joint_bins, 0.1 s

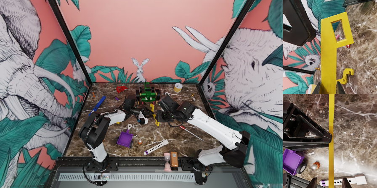R joints 49 82 81 -62 3 44, 229 -53 217, 32 31 -89, 12 -95 -28, 32. L joints -28 99 53 17 65 91, 280 -20 167, -11 -97 -20, -42 23 -88, 18. Camera -118 71 880, 63 -2 -77, 0 -100 2

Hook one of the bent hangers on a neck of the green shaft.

128 128 128 128 128 128 89 128 128 128 128 128 128 0
